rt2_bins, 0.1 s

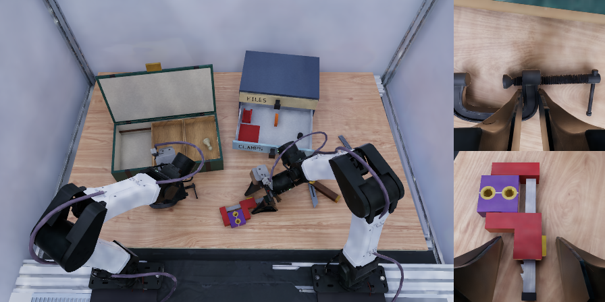R 221 -45 19, -29 87 -40, 95 31 -1, 59. L 245 197 23, 50 14 -85, 28 -96 1, 16. Camera -176 13 974, 52 2 -85, 1 -100 -1

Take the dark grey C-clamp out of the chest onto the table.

0 128 128 128 128 128 128 94 128 128 128 128 128 128 255
